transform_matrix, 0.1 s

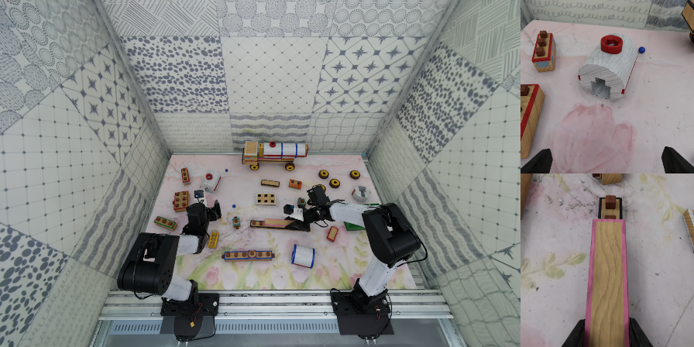R 297 -68 41, 4 74 -67, 100 -5 0, 31. L 375 293 77, 90 8 -42, 11 -99 4, 87. Camera -112 59 894, 63 -1 -78, -1 -100 0
right matrix: 0.034 0.999 0.038 0.297 0.667 -0.052 0.743 -0.068 0.744 0.000 -0.668 0.041; gripper: 0.031
left matrix: 0.419 0.107 0.902 0.375 0.082 -0.993 0.079 0.293 0.904 0.041 -0.425 0.077; gripper: 0.087

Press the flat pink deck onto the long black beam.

right matrix: 0.049 0.998 0.036 0.296 0.681 -0.059 0.730 -0.069 0.731 -0.011 -0.682 0.037; gripper: 0.000
